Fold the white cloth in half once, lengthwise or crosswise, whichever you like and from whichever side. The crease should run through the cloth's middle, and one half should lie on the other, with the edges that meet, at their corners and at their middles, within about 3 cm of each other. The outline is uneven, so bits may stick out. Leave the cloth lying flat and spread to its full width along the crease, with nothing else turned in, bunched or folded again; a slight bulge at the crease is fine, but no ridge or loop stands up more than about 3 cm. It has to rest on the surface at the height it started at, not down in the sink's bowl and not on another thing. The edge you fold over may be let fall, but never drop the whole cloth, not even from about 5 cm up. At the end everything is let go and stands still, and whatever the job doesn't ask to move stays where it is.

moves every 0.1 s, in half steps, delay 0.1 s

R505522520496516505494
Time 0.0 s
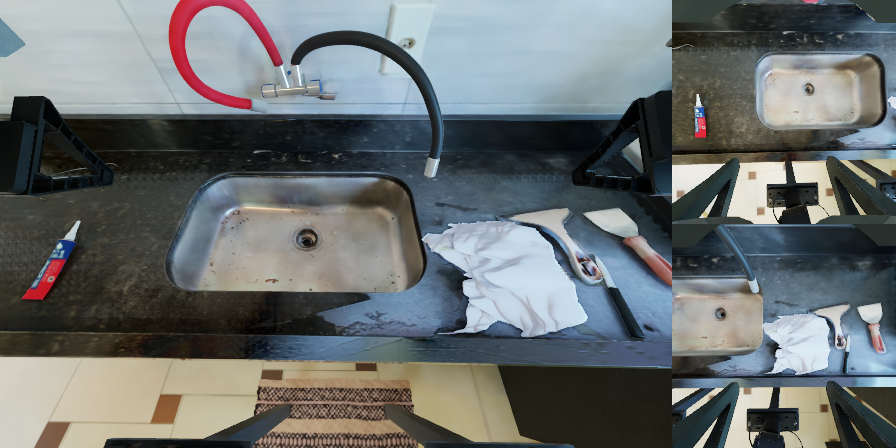C557 R571538290501589545600499498092 L434537290503589546600498498092

R513544541491534508494
R523578568483558515487
R529602583479578520489
R531616586477592521485
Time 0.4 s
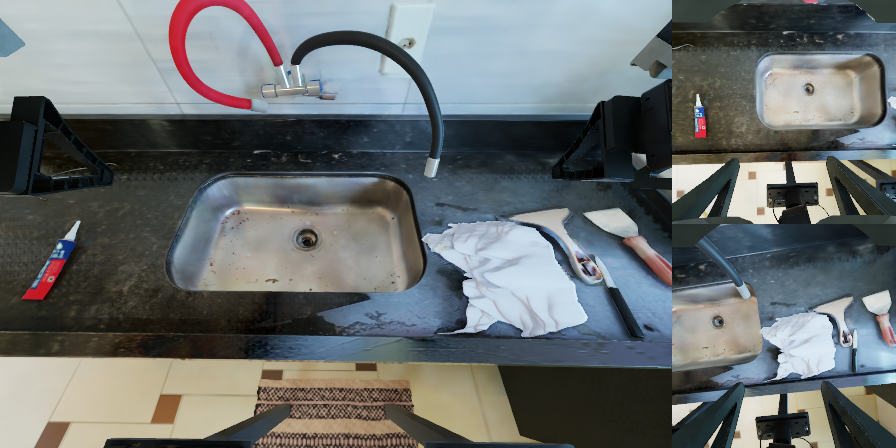C557 R573548300504593538597505478077 L434537290503589546600498498092

R532620584477598521490
R531620577479600520485
R530620576481602519489
R527614575483602518485
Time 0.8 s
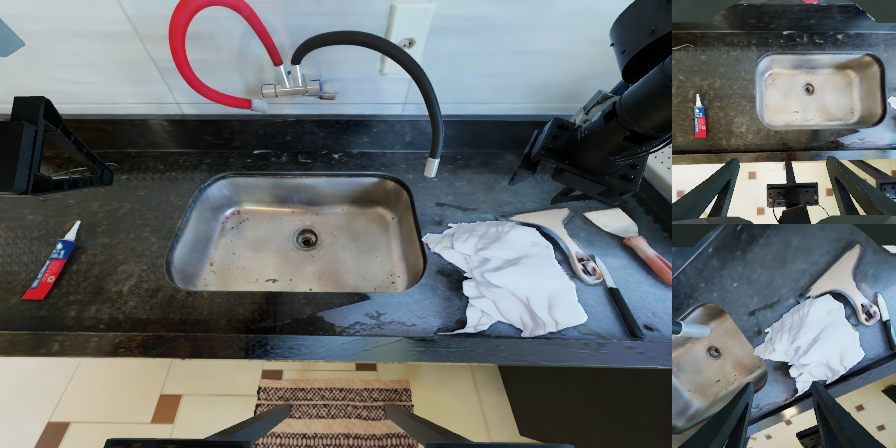C557 R577572312507598517575506434057 L434537290503589546600498498092

R526610578486602516490
R523600568491594512495
R519594559493588511500
R516574542495574510500
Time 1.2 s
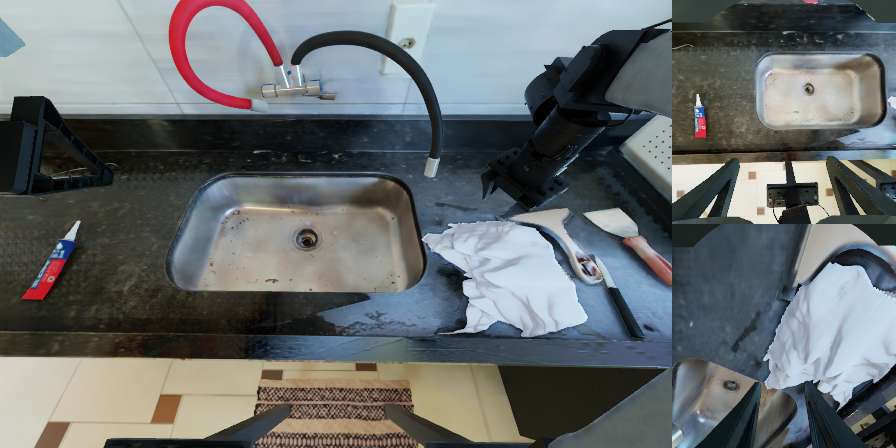C557 R579592321504600501539500408047 L434537290503589546600498498092

R515560536498564508500
R512542528500550507500
R510530524503538505500
R508514521505526504500
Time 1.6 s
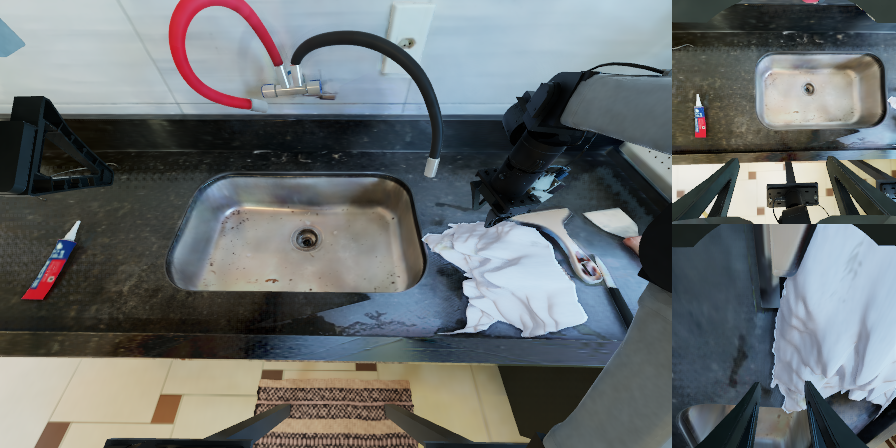C557 R580602323500600496513496401047 L434537290503589546600498498092

R509502518505516501500
R508498516505510501500
R509498515505506501500
R509498515504504500500
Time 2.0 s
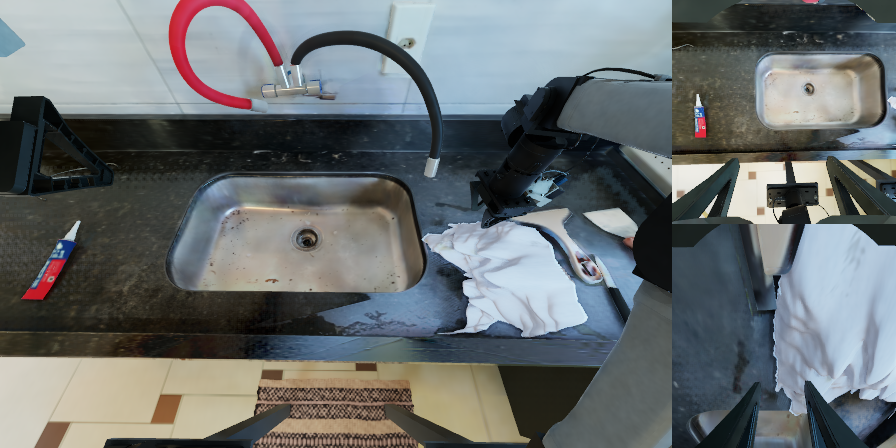C557 R579603323499600496508496400047 L434537290503589546600498498092

R509498515504504500500
R508498514
R505500509
R503500505
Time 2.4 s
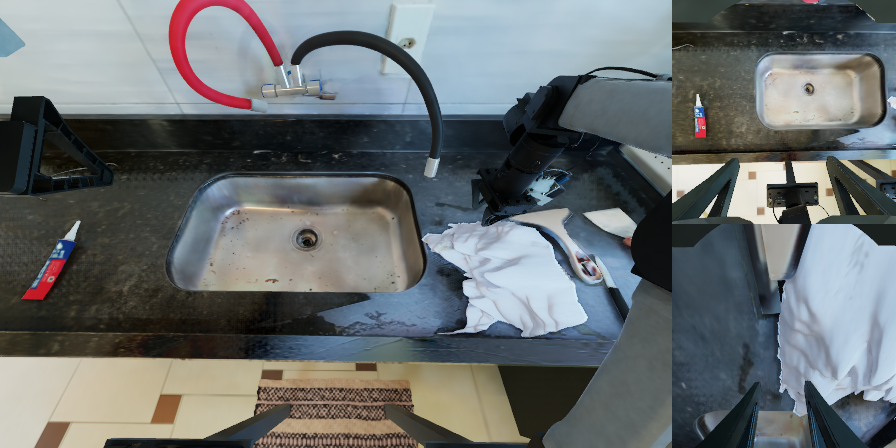C557 R581603325500600498507498400047 L434537290503589546600498498092

hold
hold
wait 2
R500518500
R499536498
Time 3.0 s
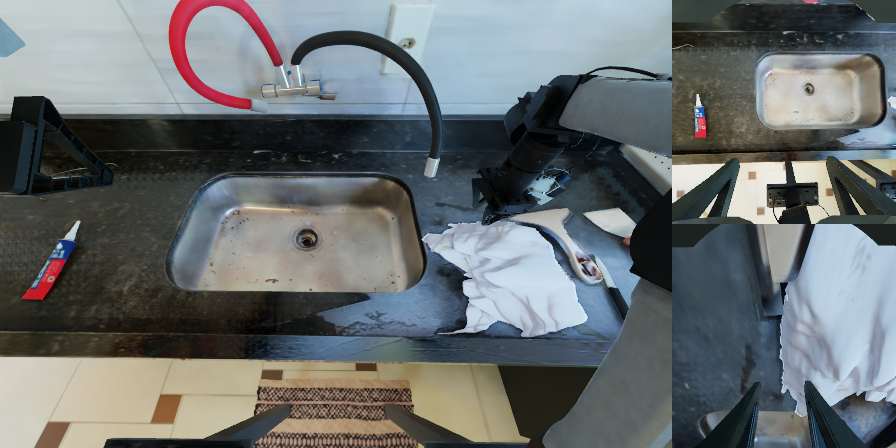C557 R581603326500600500506500400047 L434537290503589546600498498092

R498546492
R495552477490500503500
R494546475490500503500
R495536477492500502500
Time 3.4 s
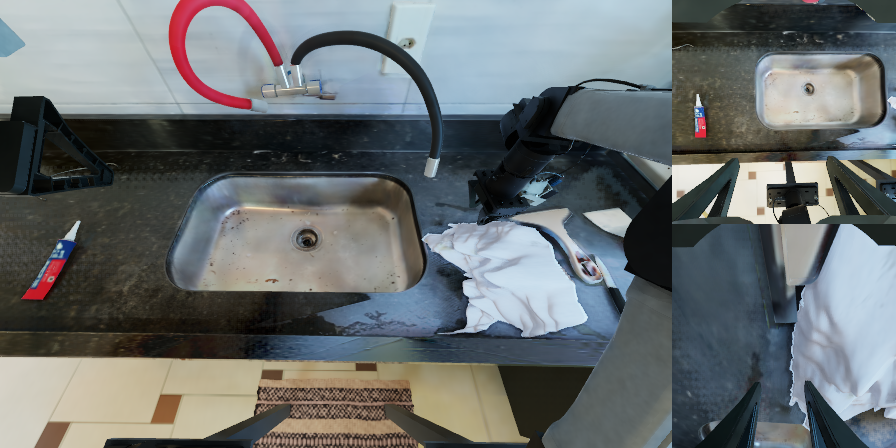C557 R581608328500600502506502400047 L434537290503589546600498498092

R495524477492500502475
R494518478491500501475
R496516479491500501488
R495516480491500501500
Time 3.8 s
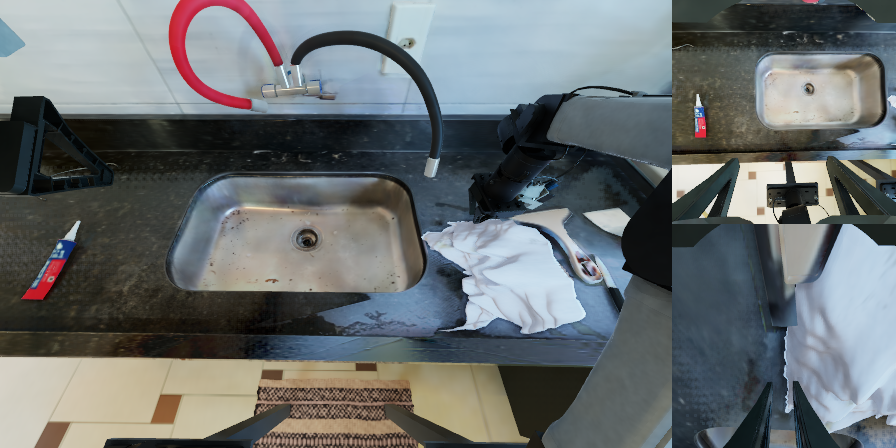C557 R581609328500600502506502400022 L434537290503589546600498498092

R495514480493498500500
R495514480494498501500
R496512481494500501490
R496510481494500501490
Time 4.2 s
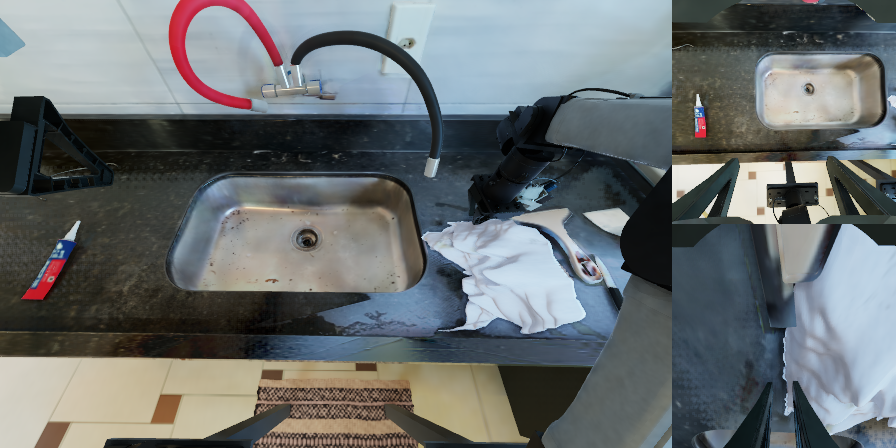C557 R581610327500600501506501400017 L434537290503589546600498498092

R496508486496498500495
R497508490
R497508490
R495508491
R497508490496498500487
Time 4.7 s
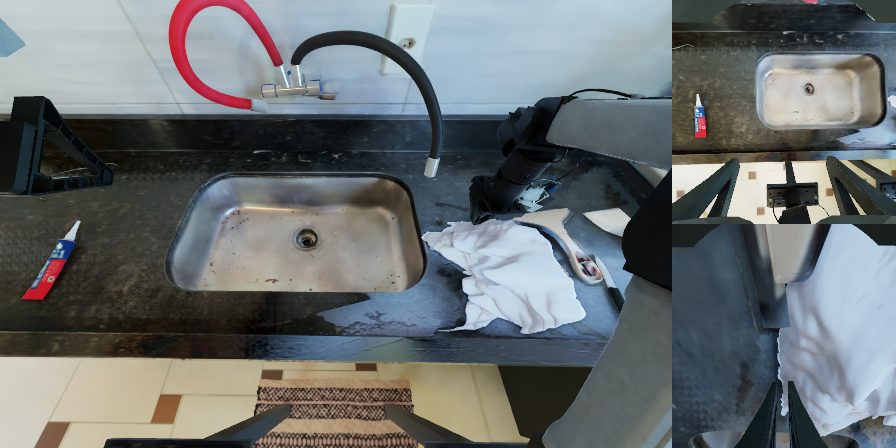C557 R581610326500600500506500400013 L434537290503589546600498498092

R497508490496498500487
R495510491497498499492
R496508493497498499492
R495508491496500500492
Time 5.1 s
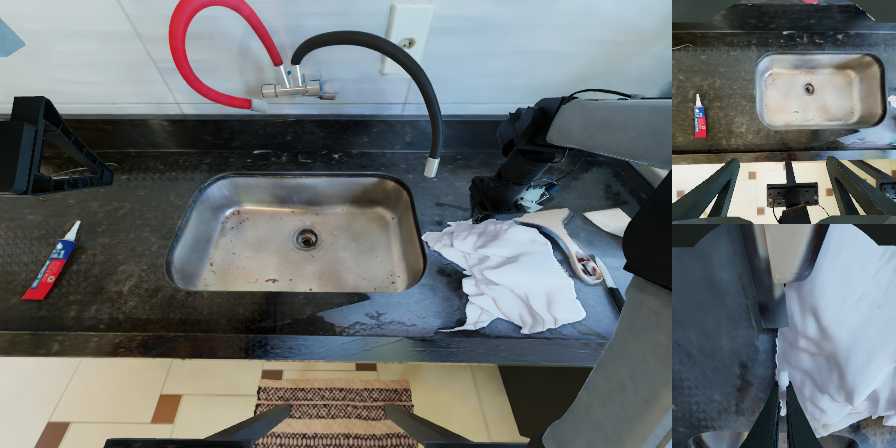C557 R581610326500600500506500400009 L434537290503589546600498498092

R498508492
R496508493
R497486490
R495464489
R498438480
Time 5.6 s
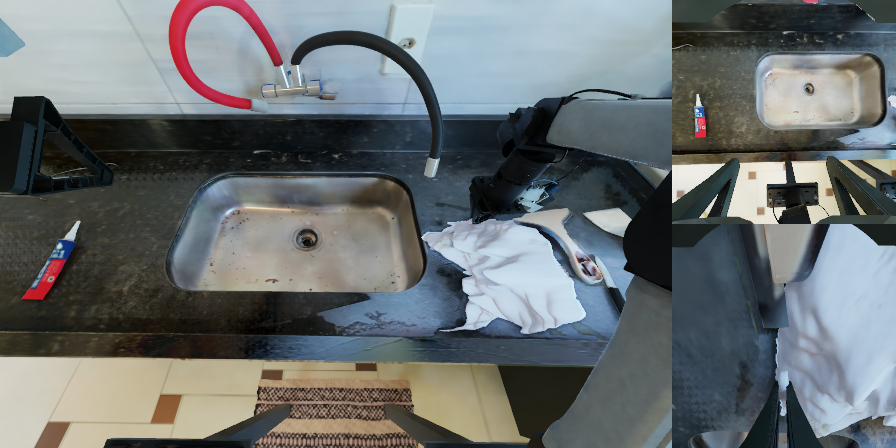C557 R581610325499600498506498400009 L434537290503589546600498498092

R499414479
R505416497511498498492
R505428501512500497492
R506450506511500498492
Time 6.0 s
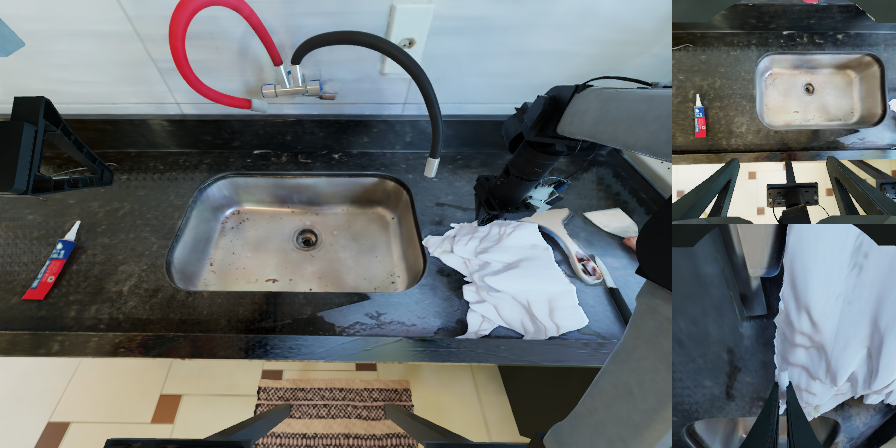C557 R580604321498600495507495400009 L434537290503589546600498498092

R505460509510500497492
R506462510510500497492
R506462510511500498492
R506464510511500498492
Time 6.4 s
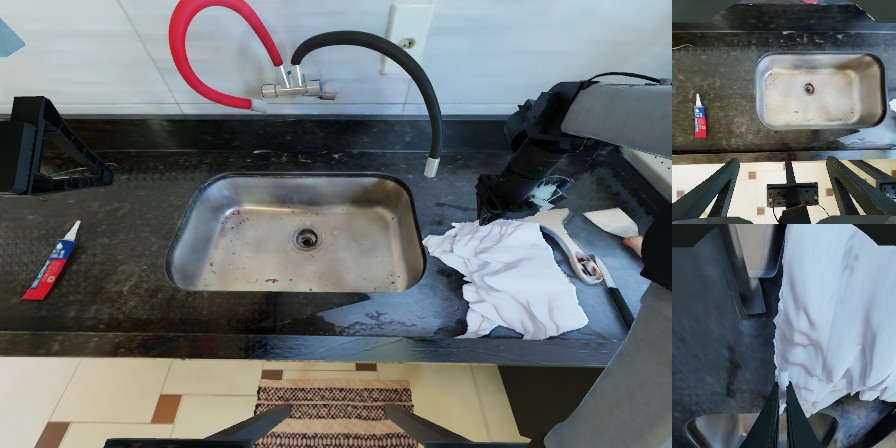C557 R580603321499600495506495400009 L434537290503589546600498498092

R505468511508500498492
R503480510506500499492
R503490510
R502494508
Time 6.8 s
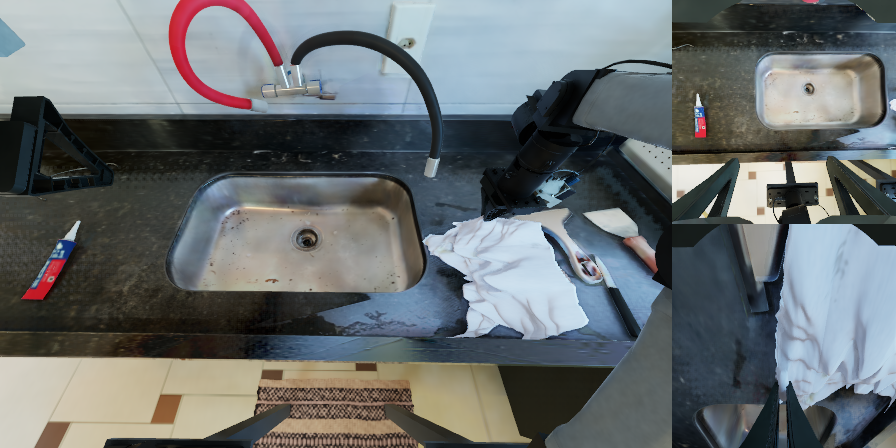C557 R581600321499600497506497400009 L434537290503589546600498498092

R501494506
R501496506
hold
hold
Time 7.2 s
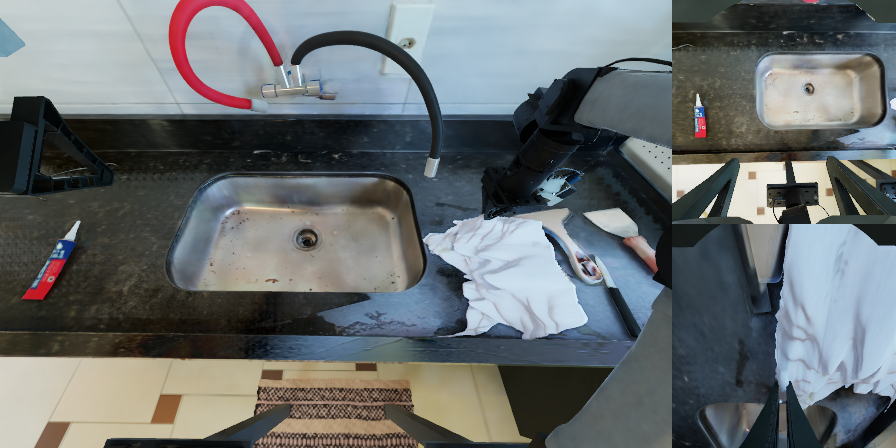C557 R581599322499600498506498400009 L434537290503589546600498498092

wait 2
R500484488
R502468476
R503450451
R504442430
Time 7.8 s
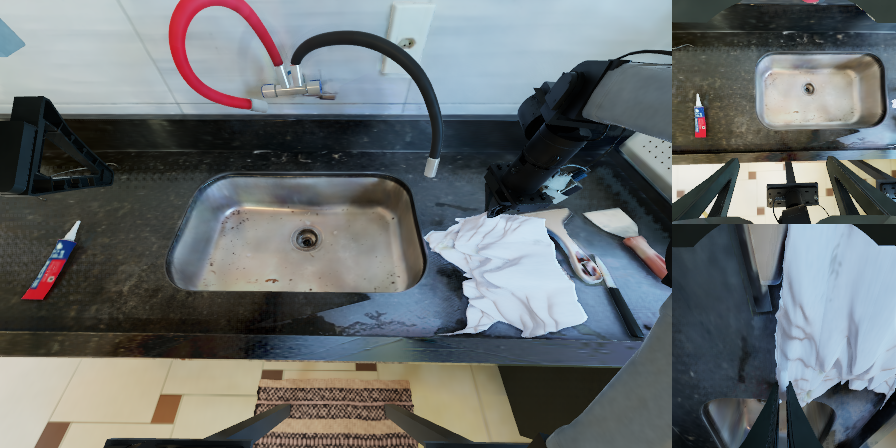C557 R582593321500600501506501400009 L434537290503589546600498498092

R504454402
R503468389492498502492
R502488377489498502492
R502500372490498503492
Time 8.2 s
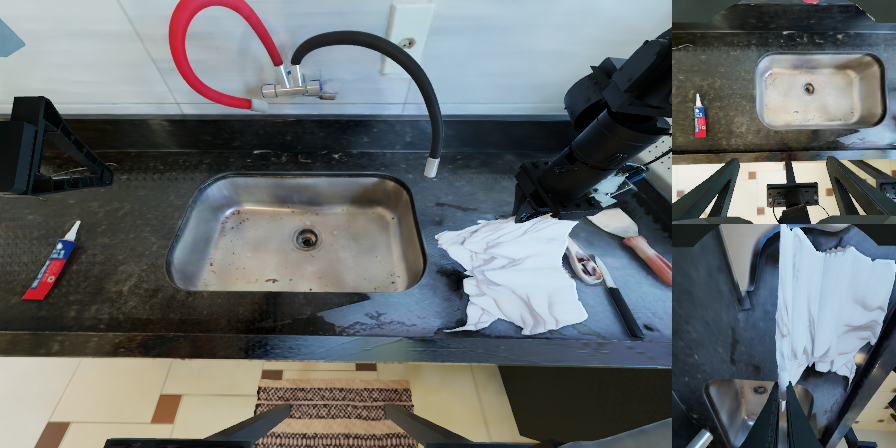C557 R583583305500600503505503400009 L434537290503589546600498498092

R503518370490498503492
R501530371492496502492
R502550380492496502492
R501564382490494503492
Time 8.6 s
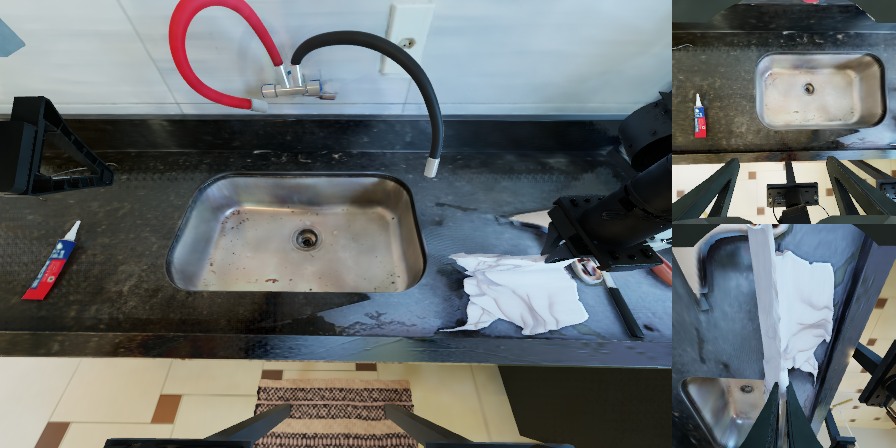C557 R585583285501600503504503400009 L434537290503589546600498498092

R500578400490494503492
R496584413489494505492
R494582436489494505492
R492578449489496505492
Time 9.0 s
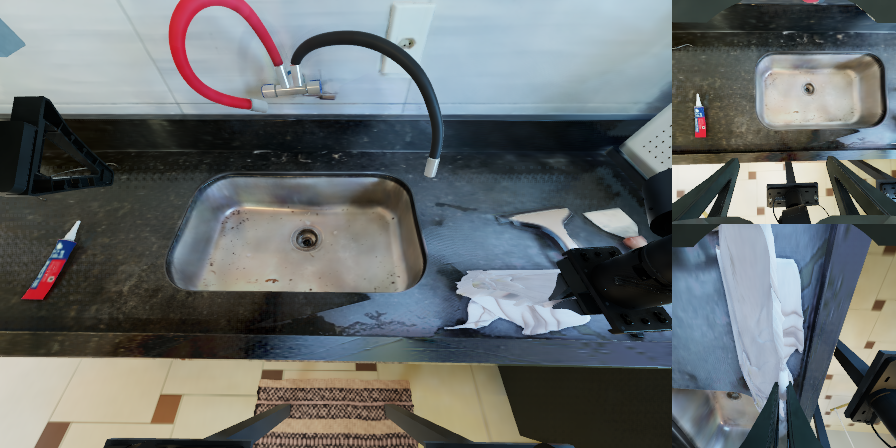C557 R586593272501600503505503400009 L434537290503589546600498498092

R491568461491496505492
R489562467491496505492
R489550474491498505492
R487542478490498506492
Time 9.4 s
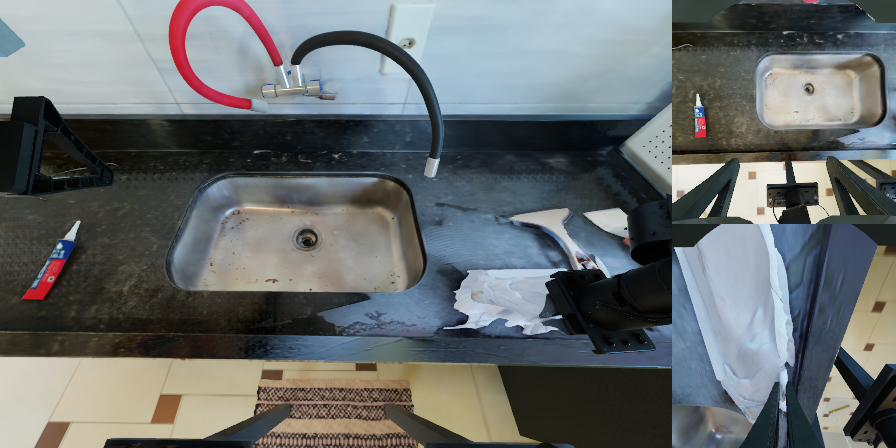C557 R586600269501600503506503400009 L434537290503589546600498498092

R488534479490498506492
R488530479490498506492
R488530479490500506492
R487530478490500506492
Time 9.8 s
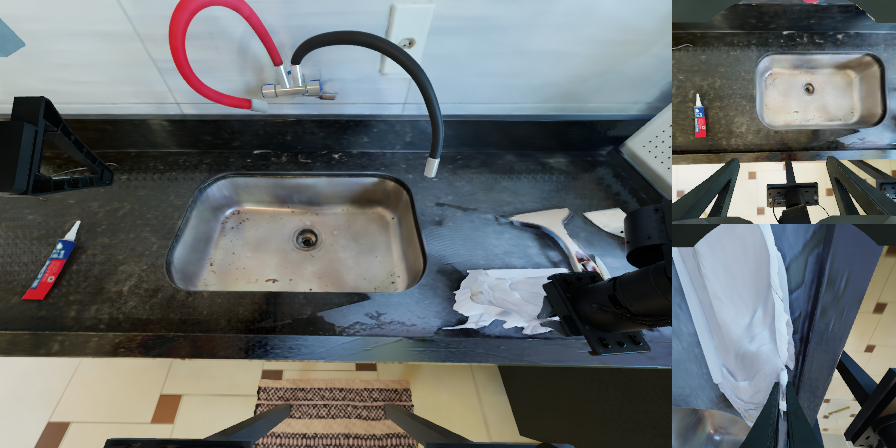C557 R586600269502600504506504400009 L434537290503589546600498498092

R487530478490500506492
R487528478490500506492
R490522483490500506492
R494516490493500504492
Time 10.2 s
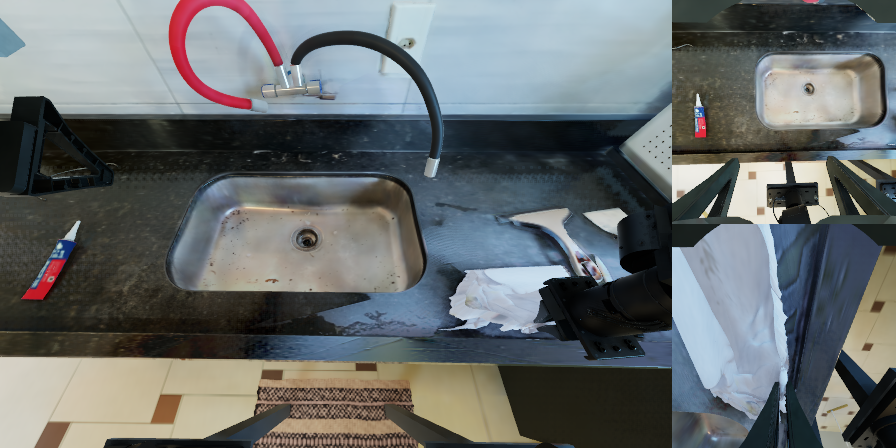C557 R585603268500600501506501400009 L434537290503589546600498498092

R496510493
R497504495
R499502498
hold
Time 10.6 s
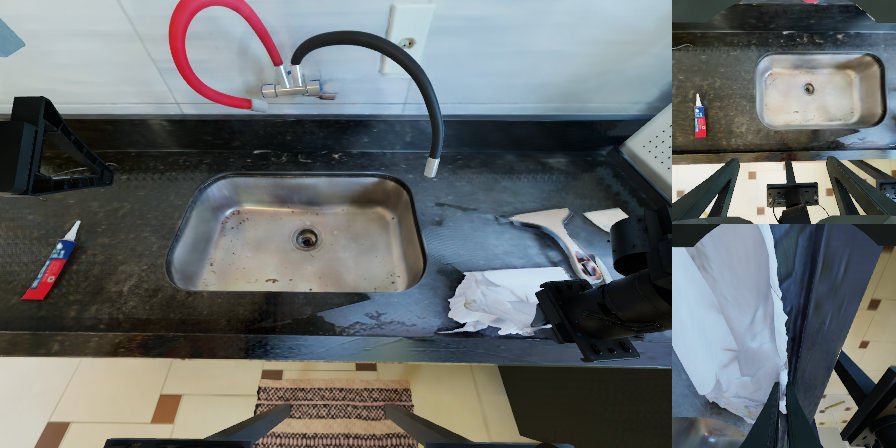C557 R585604267499600499506499400009 L434537290503589546600498498092

R500500500500500500516
R500498500500500500516
R500484500500500500528
R500472500500500500517
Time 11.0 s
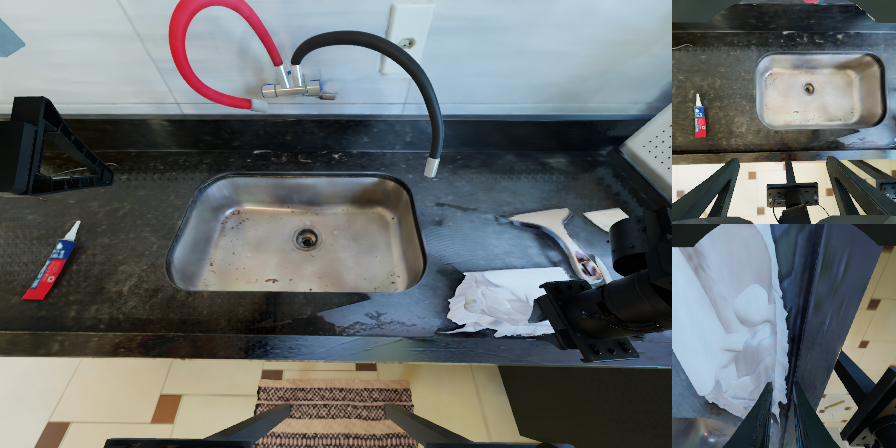C557 R585604267499600499506499400032 L434537290503589546600498498092

R502432511502500499530
R509392530507500496522
R513360553514500492527
R512350558515500491517
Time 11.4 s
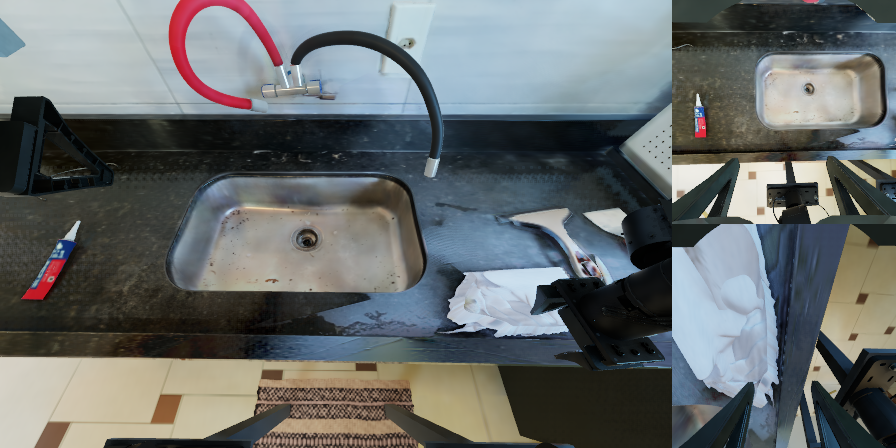C557 R584592266496600493506493400069 L434537290503589546600498498092

R506364557515500491522
R505384555514502492514
R502430538509504495507
R501464525505504497500
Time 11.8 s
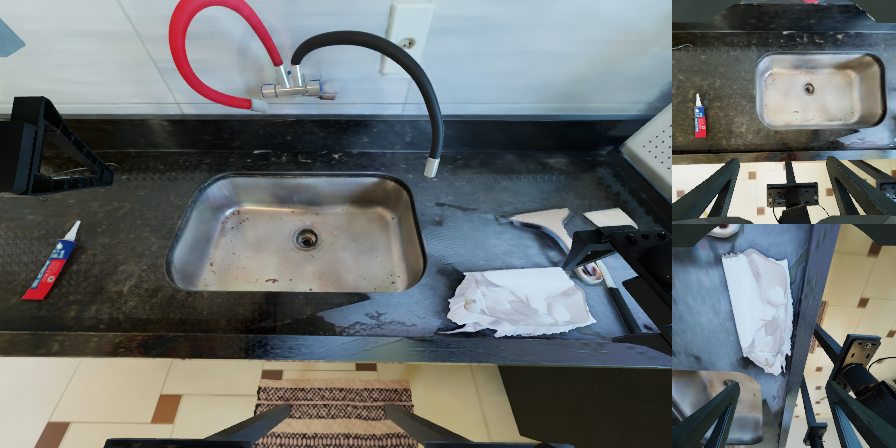C557 R585574273499600498507498400091 L434537290503589546600498498092

R498482513
R498484513
R498484513505502497500
R498482513505500497500
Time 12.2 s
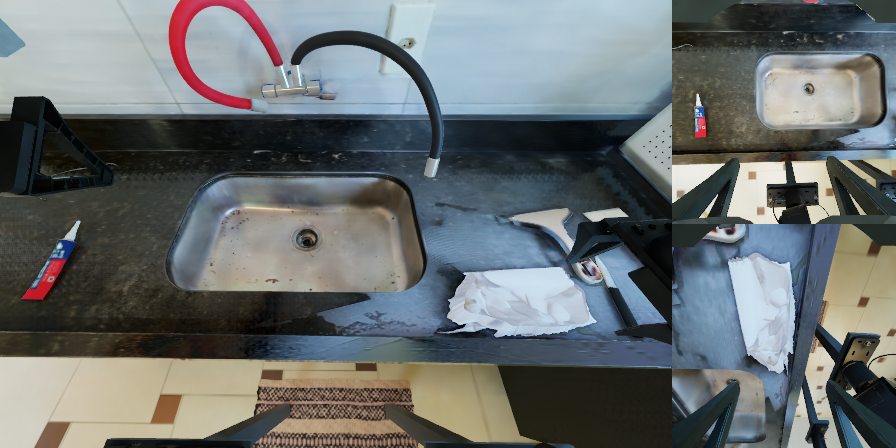C557 R585573273498600497506498400091 L434537290503589546600498498092

R499486510
R499492505
R499496503
hold
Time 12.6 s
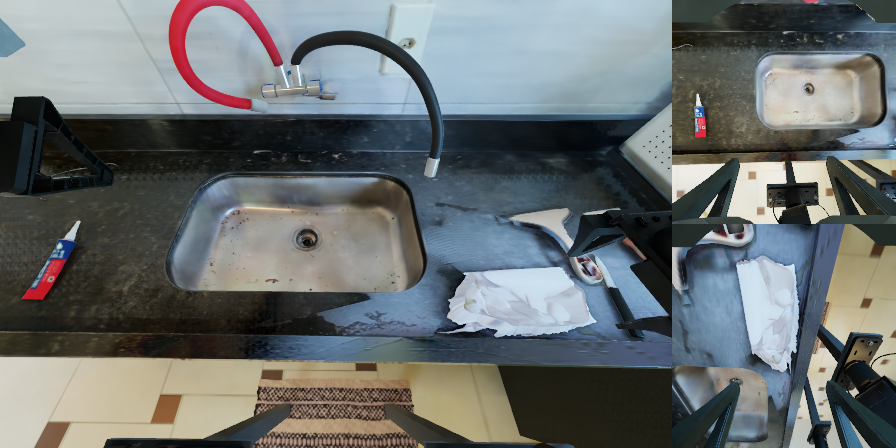C557 R585572274499600499506499400091 L434537290503589546600498498092

hold
hold
hold
hold
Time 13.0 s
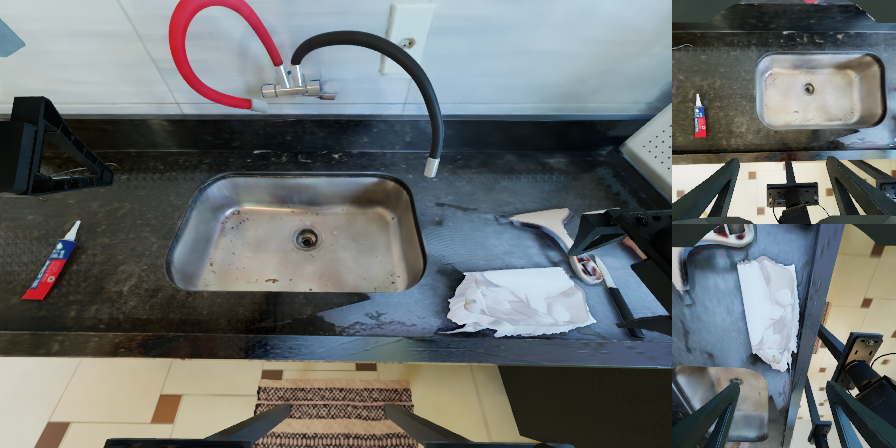C557 R585572274499600499506499400091 L434537290503589546600498498092

hold
hold
hold
hold
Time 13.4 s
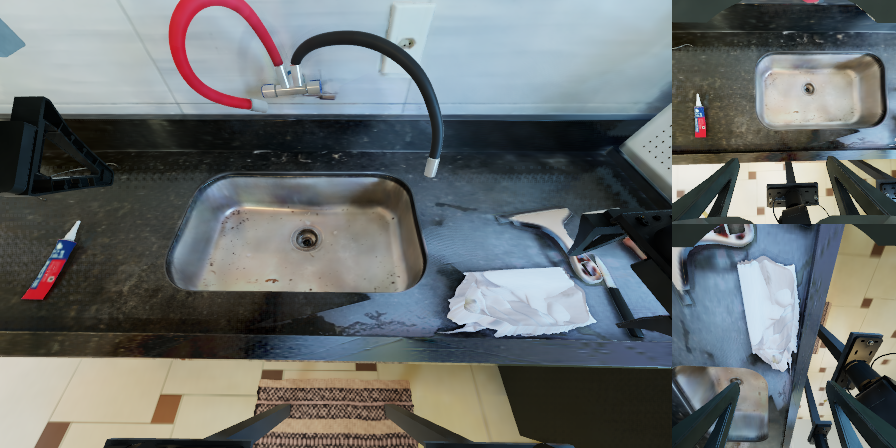C557 R585572274499600499506499400091 L434537290503589546600498498092

hold
hold
hold
hold
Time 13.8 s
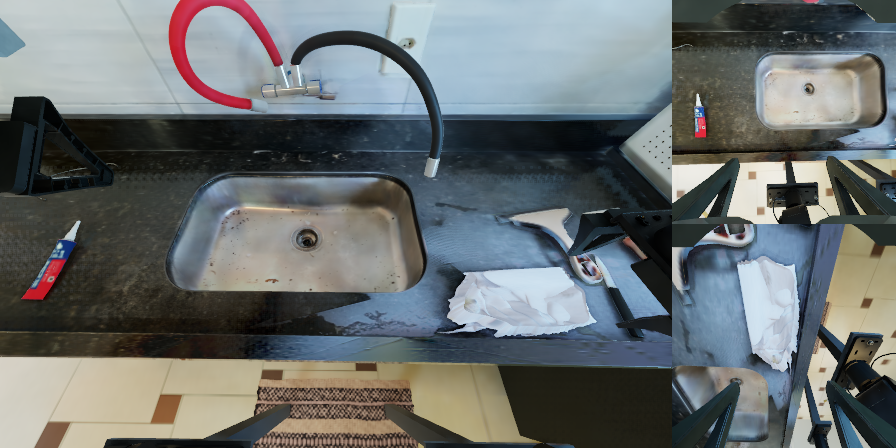C557 R585572274499600499506499400091 L434537290503589546600498498092

hold
hold
hold
hold
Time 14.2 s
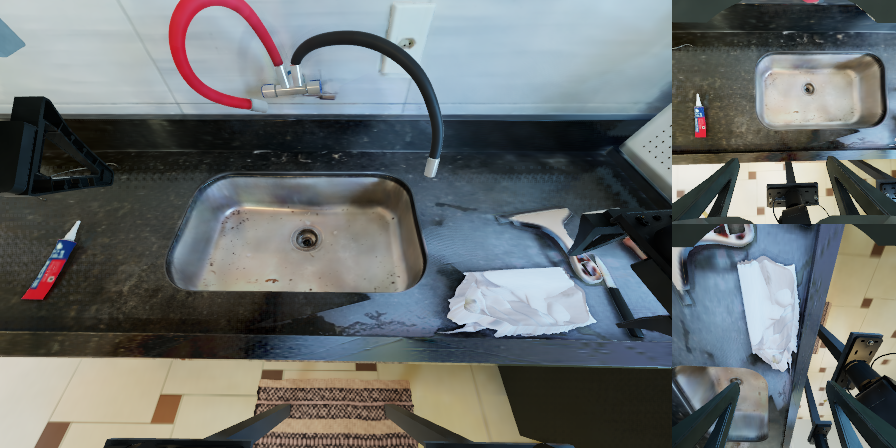C557 R585572274499600499506499400091 L434537290503589546600498498092

done
